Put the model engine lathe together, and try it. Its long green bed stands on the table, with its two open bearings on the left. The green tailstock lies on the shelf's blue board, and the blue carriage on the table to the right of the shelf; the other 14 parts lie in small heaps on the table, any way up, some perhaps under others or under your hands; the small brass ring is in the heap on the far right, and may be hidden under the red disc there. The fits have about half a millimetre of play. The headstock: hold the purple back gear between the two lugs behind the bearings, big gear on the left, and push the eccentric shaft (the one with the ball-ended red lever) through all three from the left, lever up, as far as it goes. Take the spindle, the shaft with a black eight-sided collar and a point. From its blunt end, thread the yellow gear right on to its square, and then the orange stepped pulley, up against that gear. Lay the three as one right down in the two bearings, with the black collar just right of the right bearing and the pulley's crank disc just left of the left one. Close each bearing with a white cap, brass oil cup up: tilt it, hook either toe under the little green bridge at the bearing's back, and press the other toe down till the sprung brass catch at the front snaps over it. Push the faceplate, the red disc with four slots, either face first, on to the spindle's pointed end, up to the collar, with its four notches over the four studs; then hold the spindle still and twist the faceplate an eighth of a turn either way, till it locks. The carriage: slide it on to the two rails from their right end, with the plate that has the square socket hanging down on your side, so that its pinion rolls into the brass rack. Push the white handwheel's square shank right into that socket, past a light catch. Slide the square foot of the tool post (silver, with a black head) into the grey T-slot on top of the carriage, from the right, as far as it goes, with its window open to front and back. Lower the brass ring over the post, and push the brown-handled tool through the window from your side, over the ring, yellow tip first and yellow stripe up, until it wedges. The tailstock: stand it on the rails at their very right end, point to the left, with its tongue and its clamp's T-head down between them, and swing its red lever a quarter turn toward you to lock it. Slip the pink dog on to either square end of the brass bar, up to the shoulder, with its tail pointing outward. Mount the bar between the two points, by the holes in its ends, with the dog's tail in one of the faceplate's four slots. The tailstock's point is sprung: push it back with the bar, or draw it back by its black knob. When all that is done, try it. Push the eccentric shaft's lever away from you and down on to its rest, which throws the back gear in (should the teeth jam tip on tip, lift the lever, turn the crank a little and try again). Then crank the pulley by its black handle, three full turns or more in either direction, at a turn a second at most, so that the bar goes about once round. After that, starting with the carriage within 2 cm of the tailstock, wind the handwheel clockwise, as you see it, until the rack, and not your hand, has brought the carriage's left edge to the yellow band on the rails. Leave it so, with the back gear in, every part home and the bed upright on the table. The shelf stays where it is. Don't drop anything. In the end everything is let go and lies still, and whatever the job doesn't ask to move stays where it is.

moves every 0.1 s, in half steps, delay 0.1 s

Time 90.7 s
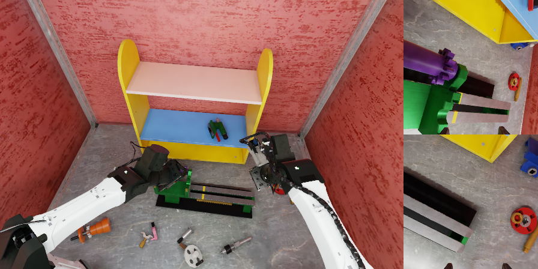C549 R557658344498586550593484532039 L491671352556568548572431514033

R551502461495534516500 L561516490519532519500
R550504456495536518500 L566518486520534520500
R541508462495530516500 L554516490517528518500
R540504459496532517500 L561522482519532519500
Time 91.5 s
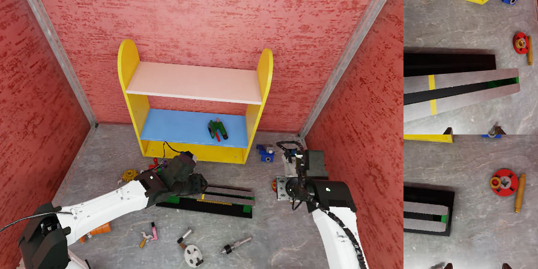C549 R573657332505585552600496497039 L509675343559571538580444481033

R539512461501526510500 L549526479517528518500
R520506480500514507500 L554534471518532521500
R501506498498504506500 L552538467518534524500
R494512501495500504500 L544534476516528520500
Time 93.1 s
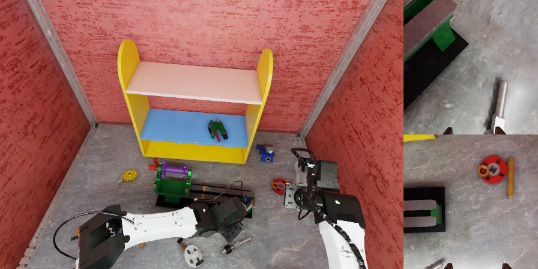C549 R578659327508586551599500486039 L539698315550583524555491417033

L526550481517524518500
L520544487512516515500
L519540489509512513500
L516540489507510512500
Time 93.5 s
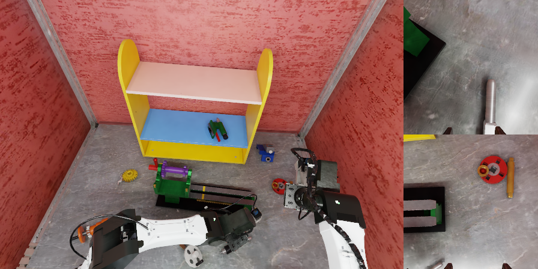C549 R578659327508586551599500486039 L543702311548584523546498411033

L512538489505508510500
L508536491505508510500
L509536494505506510500
L509534494503506509500
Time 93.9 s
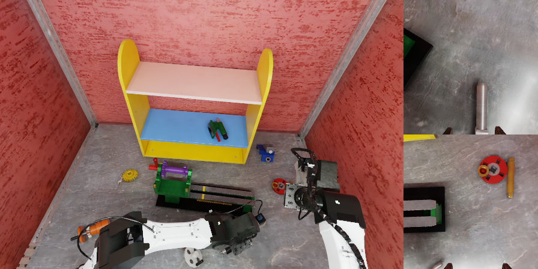C549 R578659327508586551599500486039 L545705309548585523543500410033

L510536492503506509500
L506534494503506509500
L502530497503504509500
L500528500503504509500
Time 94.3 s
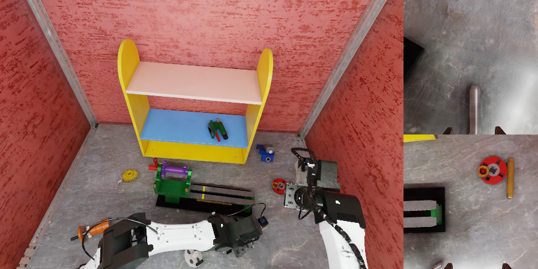C549 R578659327508585551599500486039 L547706308548585522541501409033

L499526502503502507500
L499526502503502507500
L498528503503502507500
L499524502503502507500
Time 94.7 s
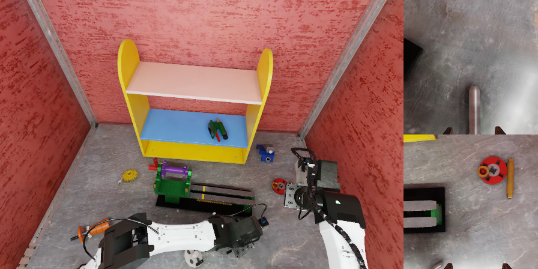C549 R578659327508585551599500486039 L547707308546586522541502409033

L499514502
hold
L502494501
L502494501
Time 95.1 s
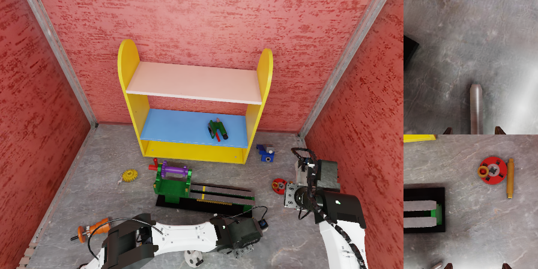C549 R578659327508585551599500486039 L546710308545586523540504408033

L500496500
hold
hold
L498494484486504496500
L499492468472508492500
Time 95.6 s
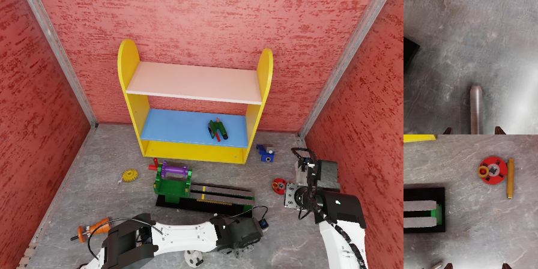C549 R578659327508585551599500486039 L547709308545586523540503408033

L482470472461508487500
L464448479453504484500
L445428508459496483500
L442412532468490479500
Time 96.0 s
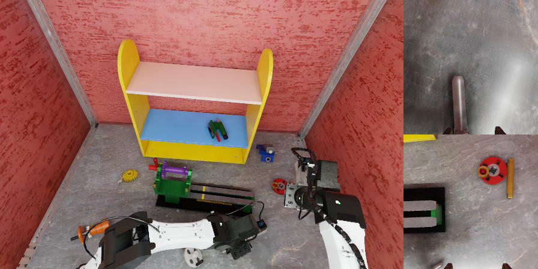C549 R578659327508585551599500486039 L544707305549587507537487408033

L459434523479492484500
L475466503485496490500
L486492489488500497500
L489502481488500500500
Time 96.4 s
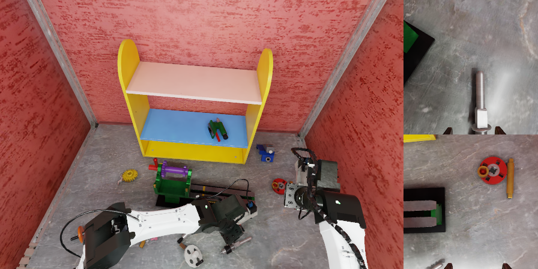C549 R578659327508585551599500486039 L540698311554584505540480411033

L491498485489500498500
L490498486491500499500
L492496490494500498500
L496490495
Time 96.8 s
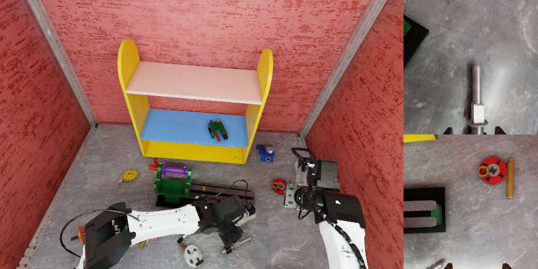C549 R578659327508585551599500486039 L538700309554584502540477411033

L498486499
L500490500
L501496503
hold
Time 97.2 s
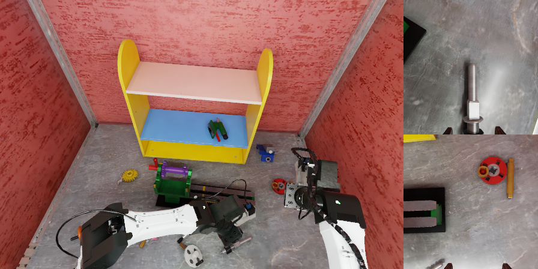C549 R578659327508585551599500486039 L538698308555583502540476411033

L501504503
L501504503
L501504503
L499504502
L499504502
L500504500
L499504502
L500504500
L505508515511496502500
L509512530521492504500
L523534527530492509500
L538554515536496514500
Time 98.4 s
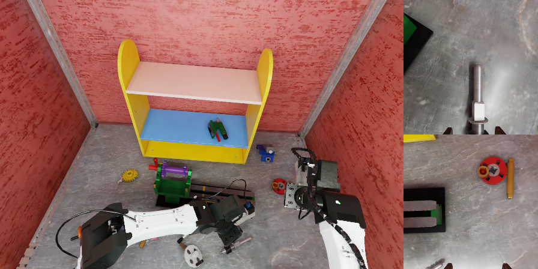C549 R578659327508585551599500486039 L538698311554584508543481412033

L556568493532502513500
L562560485525506509500
L559540490519506503500
L549526505514504500500
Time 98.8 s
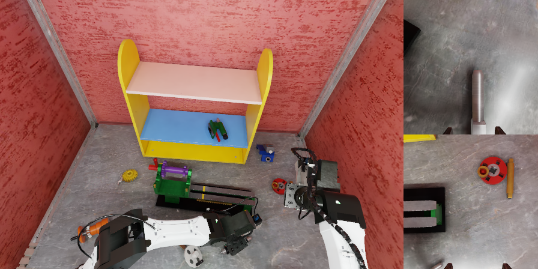C549 R578659327508585551599500486039 L543709307547587514541493409033

L540524512511502498500
L530526512508502498500
L525528509507502500500
L522520507507502500500
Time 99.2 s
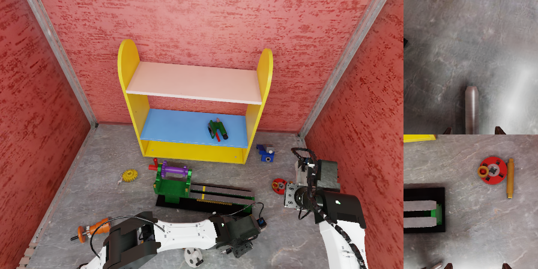C549 R578659327508585551599500486039 L547714307546587516540495409033

L525514509507502500500
L527512510507502497500
L528516508507502497500
L523520508
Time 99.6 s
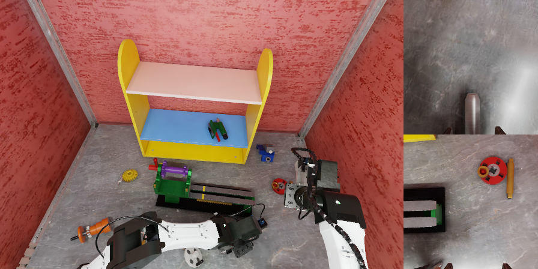C549 R578659327508585551599500486039 L548715308547587516540496409033

L522518507
L522514510
L521506509506502499500
L521504509506502499500
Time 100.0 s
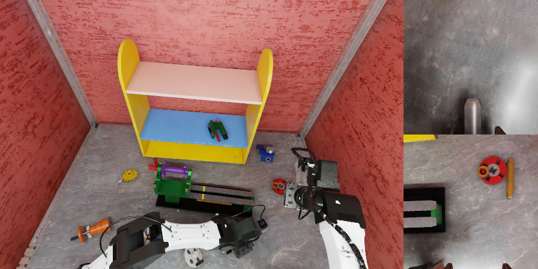C549 R578659327508585551599500486039 L549717308546587516540496409033

L517504506506500499500
L513508506
L511510505
L511510505
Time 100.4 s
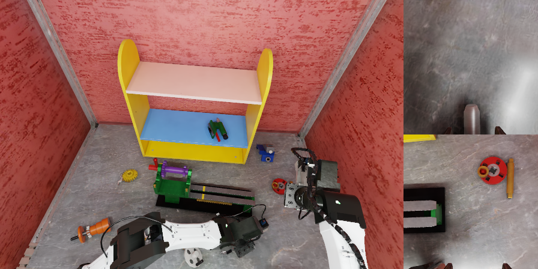C549 R578659327508585551599500486039 L550717308547587517540496409033

L509508504
L509502501
L507498500
L506496499
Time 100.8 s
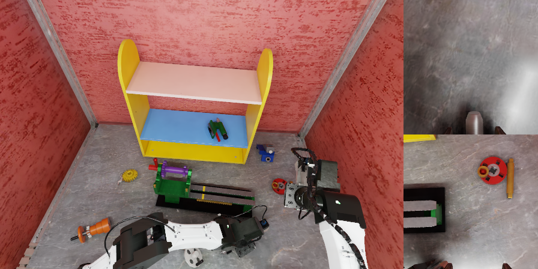C549 R578659327508585551599500486039 L551718309546587518541498409033

hold
hold
L500500500500502500468
L500500500500502500468
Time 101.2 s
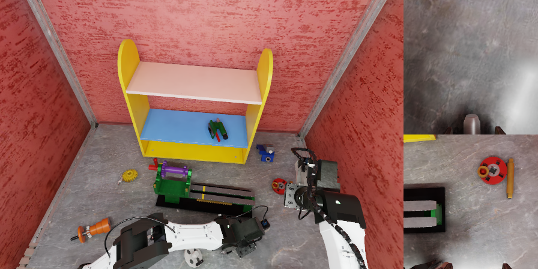C549 R578659327508585551599500486039 L551718309547587519540498408013

L500500500500500500487
L500500500500500500490
L500500500498500499490
L500500500498500499490
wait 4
L488498497498500506490
L477496495497500512490
L487468494496498507490
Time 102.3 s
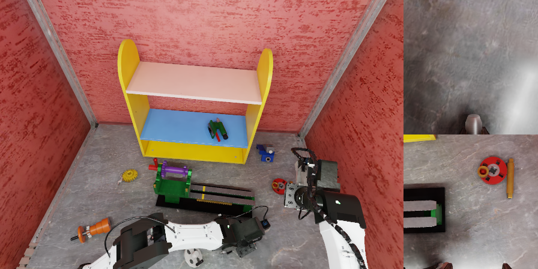C549 R578659327508585551599500486039 L551718309546587518540498408012

L499438494494496498490
L508434495496496495490
L494416510490488486490
L475404524484478480490
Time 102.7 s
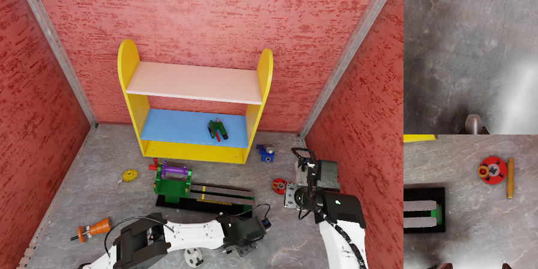C549 R578659327508585551599500486039 L551715309545588517541497409012

L470408524484478480490
R486500500502502511500 L456406536483474482490
R470498502502506523500 L449414543483472482490
R458498502502508530500 L439424539479472484490
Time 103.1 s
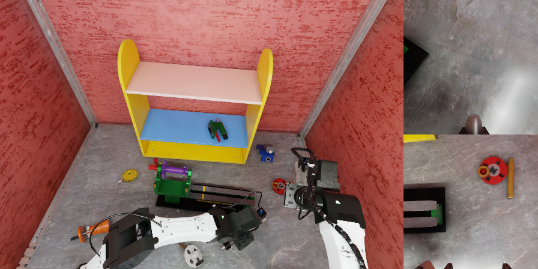C549 R577659327506585552599502485039 L546705313550585516550487414012

R446494503505508537500 L434422541478472483490
R433492504506504539500 L436418540479470482490
R430488505507504540500 L437420535479472482490
R429484507508504543500 L435420534479472482490
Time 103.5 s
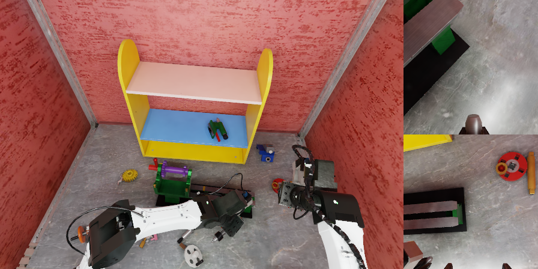C549 R569658328494585553597518482039 L537697321553583517561476424012

R428482508510504544500 L433424533476472482490
R430480510511504543500 L433430531476472485490
R428482508511504543500 L431430529476472485490
R426486507510504544500 L431430527475472484490
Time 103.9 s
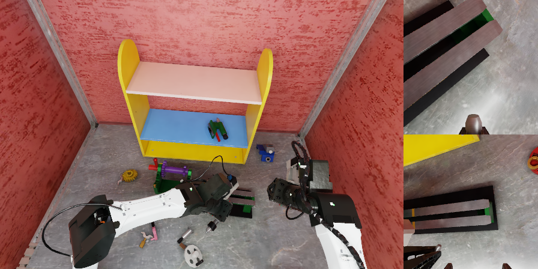C549 R560655329480580557591536481039 L529688329557580518569465436012

R432490506508504543500 L431434522475474484490
R431490508508504543511 L432432525475472484490
R430488510510504544511 L430434524475472484490
R431486511511504543506 L434436522474474485490
